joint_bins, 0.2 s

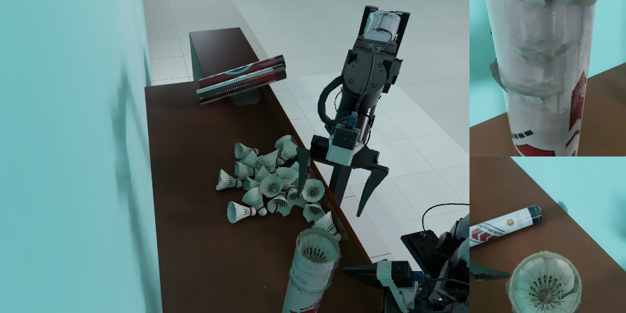R joints 53 108 112 -38 0 0, 326 204 450, 49 66 -57, 80 -60 0, 92. L joints 43 84 16 41 74 27, 290 279 267, 83 -54 -12, -55 -84 -1, 92. Camera 552 524 875, -17 -72 -68, -97 23 0

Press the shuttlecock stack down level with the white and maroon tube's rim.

128 128 128 128 128 128 254 128 128 128 127 128 127 255
